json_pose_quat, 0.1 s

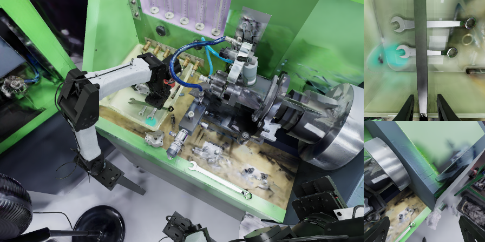R 206 -389 450, 65 -49 -59, -61 -80 0, 95. L 342 158 88, -1 -2 -100, 99 13 -1, 32. Camera 45 -152 853, 34 23 -91, 56 -83 0
{"right": {"position": [0.206, -0.389, 0.450], "rotation": [0.145, 0.843, -0.285, 0.432], "gripper": 0.095}, "left": {"position": [0.342, 0.158, 0.088], "rotation": [0.003, 0.658, 0.753, -0.012], "gripper": 0.032}}

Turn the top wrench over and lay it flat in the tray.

{"left": {"position": [0.338, 0.157, 0.107], "rotation": [-0.005, 0.665, 0.746, -0.018]}}
